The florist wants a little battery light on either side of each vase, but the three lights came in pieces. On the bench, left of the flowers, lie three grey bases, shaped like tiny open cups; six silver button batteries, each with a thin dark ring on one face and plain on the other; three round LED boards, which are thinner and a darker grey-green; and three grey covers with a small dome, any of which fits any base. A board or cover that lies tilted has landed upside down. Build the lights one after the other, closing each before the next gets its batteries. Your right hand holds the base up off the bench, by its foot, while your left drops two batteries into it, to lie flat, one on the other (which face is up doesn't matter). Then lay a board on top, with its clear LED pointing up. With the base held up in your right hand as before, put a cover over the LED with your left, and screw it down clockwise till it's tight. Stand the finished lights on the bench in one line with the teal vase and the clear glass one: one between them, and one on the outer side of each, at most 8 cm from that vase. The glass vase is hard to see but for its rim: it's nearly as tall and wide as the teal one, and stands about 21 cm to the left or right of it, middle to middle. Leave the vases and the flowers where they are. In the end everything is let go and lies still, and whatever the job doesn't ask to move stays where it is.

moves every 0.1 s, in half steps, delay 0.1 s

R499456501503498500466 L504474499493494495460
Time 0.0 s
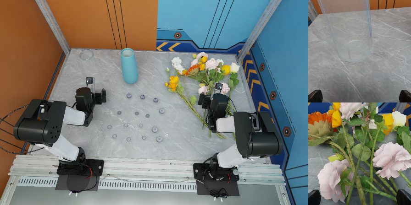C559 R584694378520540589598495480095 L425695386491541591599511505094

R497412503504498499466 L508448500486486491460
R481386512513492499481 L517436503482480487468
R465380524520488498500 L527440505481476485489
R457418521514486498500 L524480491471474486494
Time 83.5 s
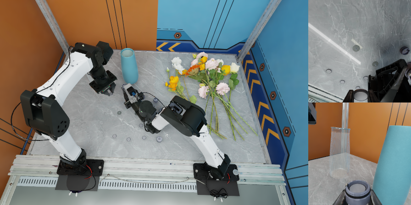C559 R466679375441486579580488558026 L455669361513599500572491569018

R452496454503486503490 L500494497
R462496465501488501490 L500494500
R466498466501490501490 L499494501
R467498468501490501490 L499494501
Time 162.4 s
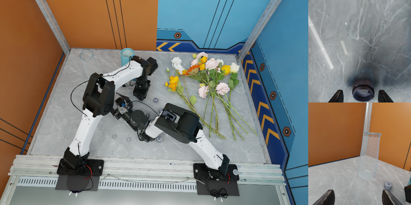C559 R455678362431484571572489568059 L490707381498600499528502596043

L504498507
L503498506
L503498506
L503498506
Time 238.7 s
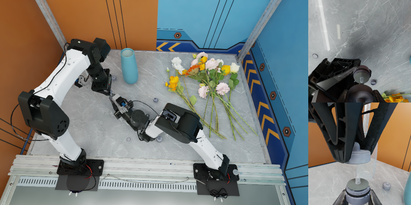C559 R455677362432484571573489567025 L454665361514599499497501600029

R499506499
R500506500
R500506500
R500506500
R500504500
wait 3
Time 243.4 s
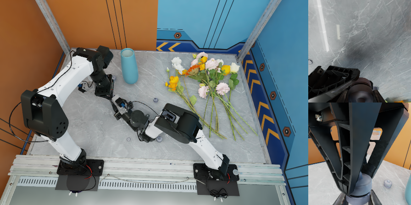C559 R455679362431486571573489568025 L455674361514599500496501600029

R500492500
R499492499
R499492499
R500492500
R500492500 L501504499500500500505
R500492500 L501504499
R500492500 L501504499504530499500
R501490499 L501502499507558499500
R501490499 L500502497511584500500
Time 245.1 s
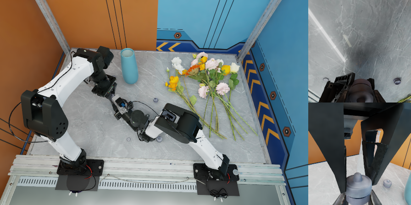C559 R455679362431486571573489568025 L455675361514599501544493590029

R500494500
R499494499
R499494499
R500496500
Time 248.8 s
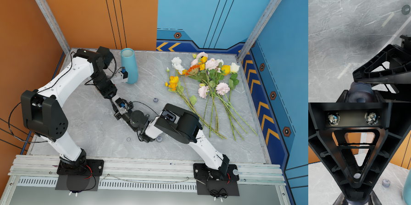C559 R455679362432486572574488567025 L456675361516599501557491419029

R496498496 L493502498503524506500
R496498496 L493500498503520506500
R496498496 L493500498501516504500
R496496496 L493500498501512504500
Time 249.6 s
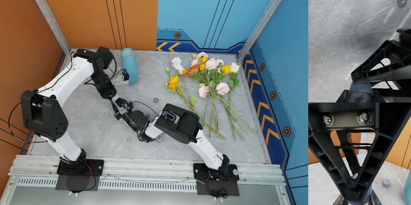C559 R455679362432486572573488567025 L456675361515599500549493413029

R497498497
hold
hold
hold
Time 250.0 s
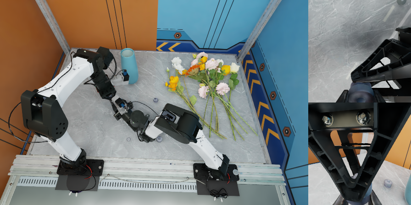C559 R454679362431486571572489568025 L455675360515599500548493413029

hold
L500500503500498500514
L500500503500498500514
R504504504 L504500507501494499510
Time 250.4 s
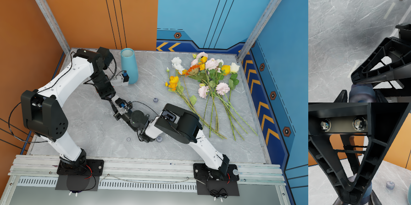C559 R453678360428484567569490572025 L454676360512599499544494410042

R511510515499510496490 L508500506500488497500
R512514516497512494490 L507500507502488496500
R512516516497512494490 L507500507500488497500
R511516515497512494490 L503478506500490497500
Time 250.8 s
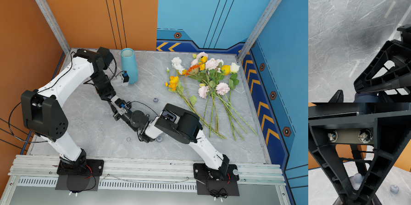C559 R453677360428483568570490571025 L455675360513599500546494412043

R509516513499510493490 L498456504500494497500
R507516510499508493490 L497452503508496485500
R501526507497504491490 L496458498515496472500
R498540504496500487490 L496468496523498460500
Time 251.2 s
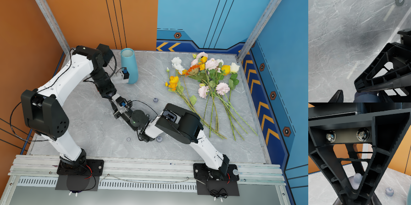C559 R454673361431480570572491568025 L456672361518598500548492413043

R497540503495500488490 L497466497529500454500
R498538504495500488490 L500462500532502452500
R500538506495502488490 L503462503532502452500
R500536506495500491490 L507464505533504450500
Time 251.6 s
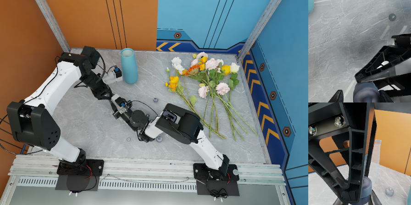C559 R455674361432481571573490568025 L453671359537592510550489414043

R497532500496498493490 L515460510537504446500
R492528491496494493490 L521452519545506442500
R488526487497494494490 L523446522547506442500
R489520488497494494490 L523442522549506441500
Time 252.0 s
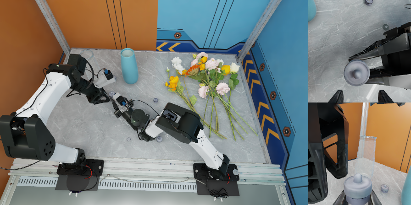C559 R456676363433483573574490566025 L452671357555581519550485415043

R492514491499494496490 L520440522550506442500
R495504491 L519438521550506442500
R496500493 L518434519552506441500
R497498494 L522448521546508455500
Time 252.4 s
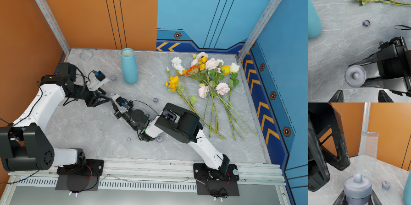C559 R455678363432485571573489567025 L452670358572563530549484414043

R499500496 L523462519538508470500
L523470519532508481500
L518468516529506487500
L518470513525506488500
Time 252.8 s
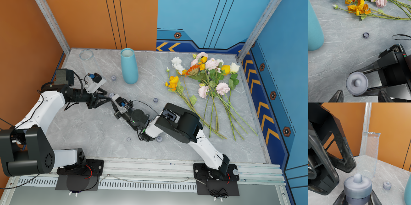C559 R455678363431485571573489568025 L453672359577554534548486414043

L517472512523506490500
L517476512522506491500
L517480509520506492500
L517480509520506492500
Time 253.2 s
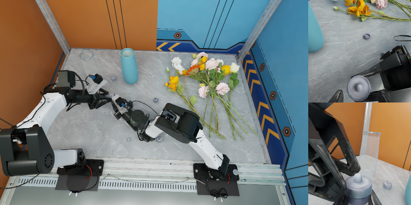C559 R455678362431485571572488568025 L454673360577553535548487413043

L515480510519506494500
L512476510519506494500
L510472510519504494500
L508474509517504492500
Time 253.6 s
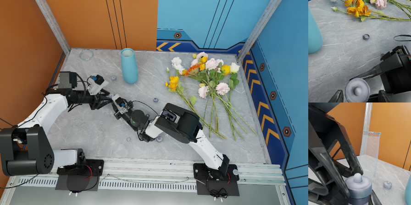C559 R455678362431485571572488568025 L455674360578552535547488413043

L508474509516504494500
L508472509516506494500
R501496501 L508474506514506495500
L507476505512504495500
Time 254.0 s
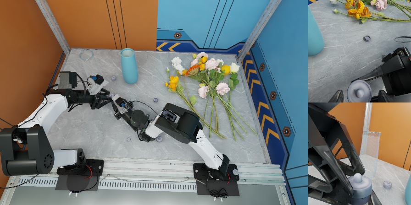C559 R455679362431485571572488568025 L456673361579550536547489412043

L506482503510502496500
L501486501507502499500
L500494500
hold
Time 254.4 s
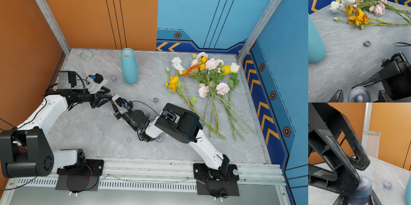C559 R455679362431485571572488568025 L456670361580547537545493411043

hold
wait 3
L501508501
L503512506
L504518507
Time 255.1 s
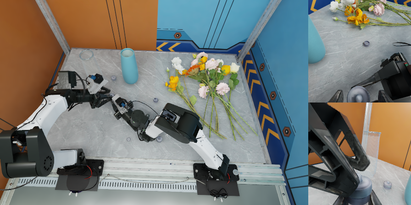C559 R455679362431485571572488568025 L457670361580547537545493411043

L503518509
L501518507
L500516506
L500516503
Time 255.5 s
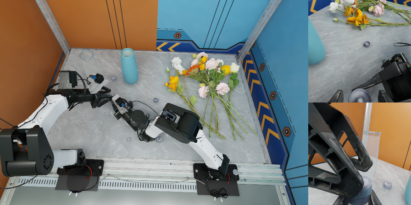C559 R455679362431485571572488568025 L457671362580547537544494411043

L500516503
L499516501
L499514501
L499508501
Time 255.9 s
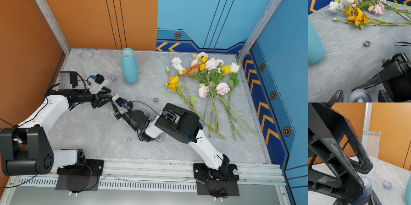C559 R455679362431485571572488568025 L457672361581547536544493411043

L497504503
L497502503
hold
hold
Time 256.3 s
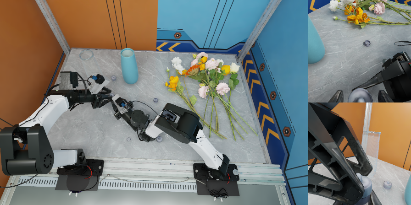C559 R455679362431485571572488568025 L457672362580547537545493411043

hold
hold
L500500500500500500472
L500500500500500500472
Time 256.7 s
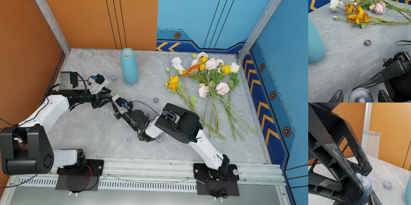C559 R455679362431485571572488568025 L457673362580547537545493411031

L500500500500500500485
L500500500500500500487
L500500500500500500487
L500500500500500500487
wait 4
R499498499501500501535
R500498500501500501535
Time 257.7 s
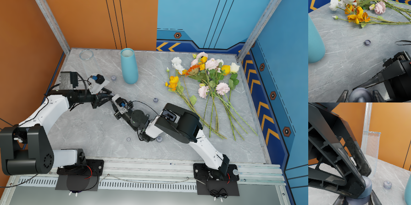C559 R455678362431485571572488568030 L457673362580547537545493411029

R500498500500500500529
hold
R500504500
R500504500
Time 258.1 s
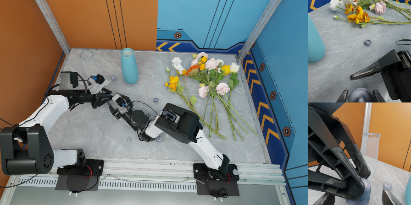C559 R455678362431484571573489568059 L457673362580548537545493411029

R500504500
R500504500 L500476500
R500504500 L500452500
R500504500 L474460513500486500490
L447476528503474503490
L444494522500472503490
L434506526500466506490
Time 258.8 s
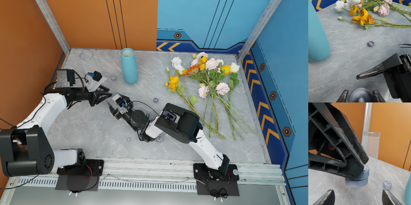C559 R455678362431485571572488568059 L452670365576549543553492416029

L431514529500464506490
L438510527503468506490
L432510533503466506490
L428510537504464507490
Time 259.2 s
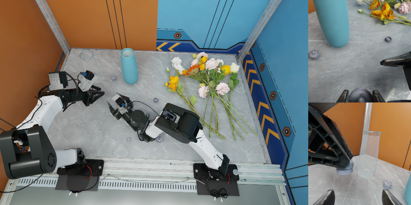C559 R455679362431485571572488568059 L441674368566552555568491427029

L435510533504468507490
L429514536503464506490
L425518537503462506490
L431516534503466506490
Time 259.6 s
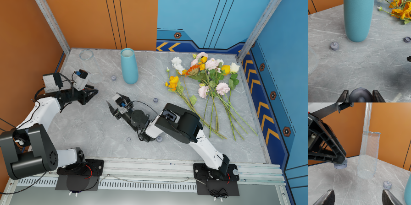C559 R455678362431485571572488568059 L431677373554554565580492440029

L428516537501464507490
L422514542503462509490
L429512536504466507490
L422516537504462507490
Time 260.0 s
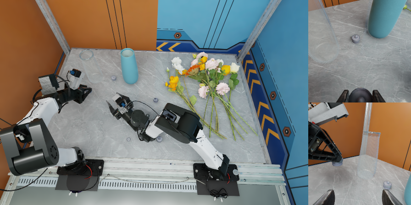C559 R455678362431485571572488568059 L422680377543556571588493453029

L418516538504460507490
L428510537504464507490
L421510538504462507490
L415510541505460509490
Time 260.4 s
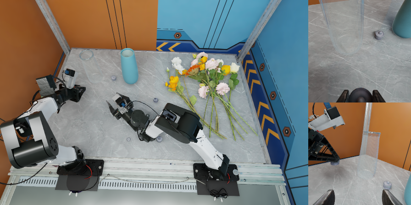C559 R455678362431485571572488568059 L413684381529558576595494468029

L422508537505464509490
L419506542505470509490
L416502548508478509490
L413498553510482507490
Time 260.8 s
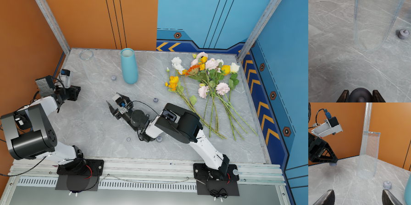C559 R455678362431485571572488568059 L403690384518561577598494482029

L424494571514488509490
L442492587515492510490
L451494594515496510490
L467494599514496509490
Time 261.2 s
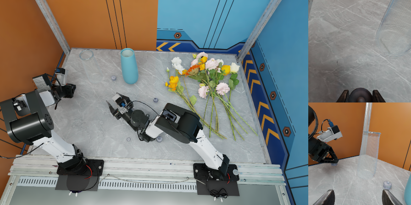C559 R455678362431485571572488568059 L393696394513562578599495488029

L483494603514498509490
L494486585512498508490
L494488576512498508490
L490488569511496506490
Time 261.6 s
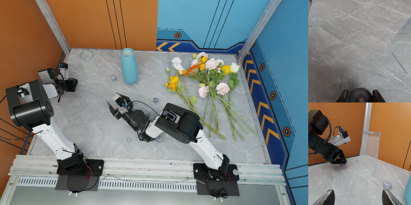C559 R455678362431485571572488568059 L394700405513561578599496487029

L488484558511496506490
L491488555511496506490
L491490549511496506490
L491492552511496506490
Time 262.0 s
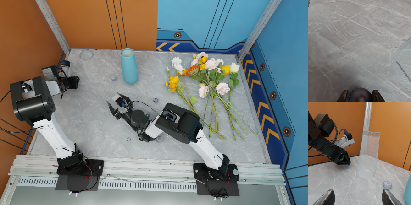C559 R455678362431485571572488568059 L394702410512561578599496487029

L490488542511496506490
L489488535513498505490
L488486531513498505490
L489490529513498505490
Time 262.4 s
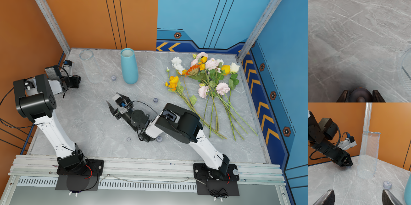C559 R455678362431485571572488568059 L394705413512561579599497487029

L489492526510498505490
L491498522508498503490
L492504521507498505490
L494504517506498503490
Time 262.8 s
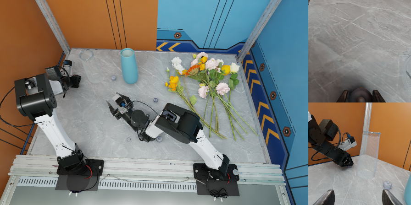C559 R455678362431485571572488568059 L394705414511558581599498487029

L494504514
L495506510
L497506508
L497506508
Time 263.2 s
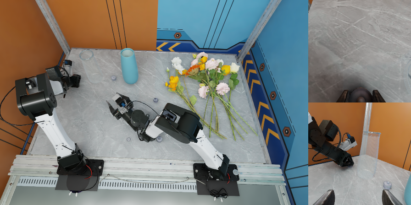C559 R455678362431485571572488568059 L393705415511557581599499487029

L497506508
L497506506
L497506503
L497506500
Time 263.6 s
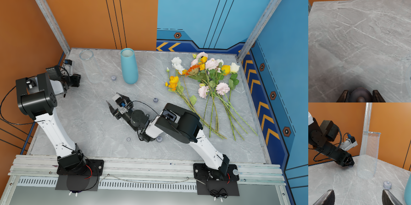C559 R455678362431485571572488568059 L393705416511557582599499488029

L499506499
L499506499
L500506497
L500504497
L500504497
L500504497
L500504497
L500504497
R517500525501506501500 L500504497497500500515
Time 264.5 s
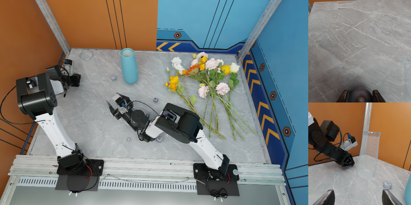C559 R455678362431485571572488568059 L393705417510556582599499488029

R535502549501512501500 L500504497497500500515
R548502570501516501500 L500502497499500499512
R540504558500514500500 L500484506506502500500
R542504554500514500500 L500480506506502500500
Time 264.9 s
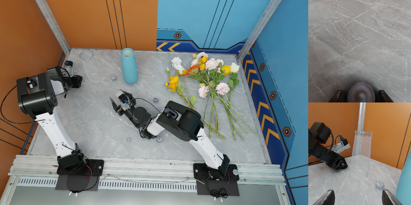C559 R461678371436485576577489563059 L393708415510560580599498489043

R542506554500514500500 L500480506506502500500
R551504564500516500500 L500478506506502500500
R542504551500514500500 L501480504506502500500
R548502551500514500500 L500464500506502500500
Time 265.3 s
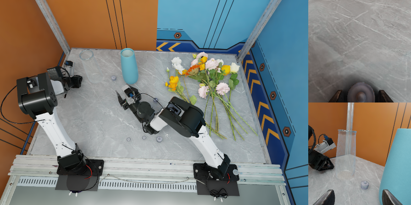C559 R469678380443484581582489556059 L393708415510560580599498489043

R551500549500514500500 L499450496506502500500
R560500556500518500500 L499436490506502500500
R549498544500514500500 L499436493507502502500
R556490543500514500500 L498432474510502502500
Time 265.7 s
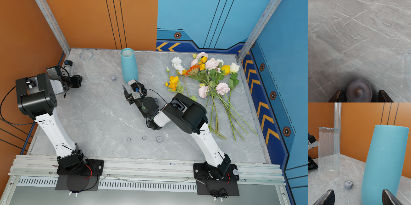C559 R476678387448485584586488550059 L393704414510561579599498489043

R559484540500516500500 L495438453510502502500
R572478545501518501500 L491440432507502502500
R557482538501514501500 L491448449507504502500
R561488536500516500500 L496446446508504503500
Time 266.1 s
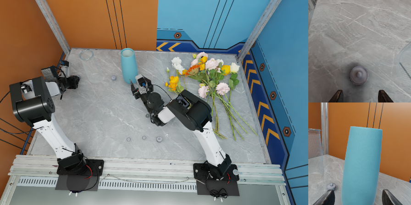C559 R485675393455484588589489543059 L392698406509560579600497490043

R564488536499516499500 L504450436508506503500
R575484540499518499500 L507450417506506503500
R561486533499516499500 L504452442506506503500
R562490532499516499500 L526456454504502502500
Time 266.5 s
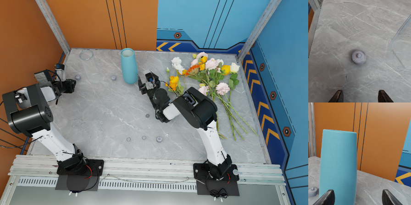C559 R496672399462483591593489536059 L391693396509559580600498491043

R564496531496516498500 L553468457499500499500
R578496537494518497500 L570476443492494497500
R563496529496516498500 L552476460496494498500
R564492528496516498500 L551482472490488498500
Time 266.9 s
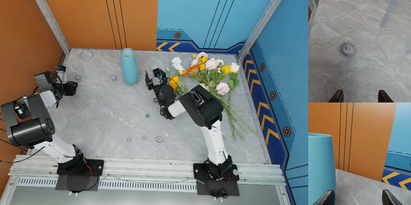C559 R506669403470482594595489529059 L401689389510561579599497489043

R566496524496516498500 L557494477485480495500
R578498528494518497500 L573498473478476493500
R564498525496516498500 L555496477485480495500
R566498524496516498500 L543494473483474497500
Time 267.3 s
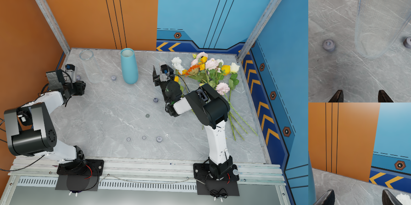C559 R516667407477482596597489521059 L414688387509567573600494493043

R567498520496516498500 L545496475482470495500
R580496521494518497500 L565490476479470495500
R564498519496516498500 L547482486489476497500
R566500521496516498500 L540474490489472497500
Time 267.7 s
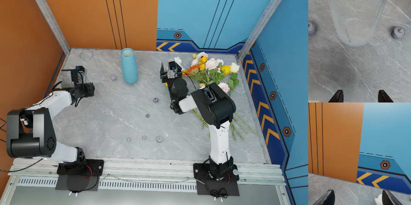C559 R527664410485482597599489513059 L425690383506576565600491502043

R564510522494516497500 L543474487487470498500
R577512524493520498500 L561474484483468497500
R563512521494516497500 L546480488489476497500
R566510518496516498500 L539492483485472498500
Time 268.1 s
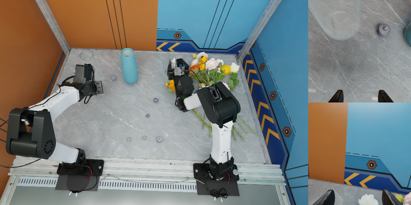C559 R537664413492482598599489506059 L437686382503580560599488511043

R567510517496516498500 L542504478479470498500
R580510519496520498500 L562500478476468498500
R564508517496516498500 L549496482483476497500
R565508514496516498500 L542498480482472498500
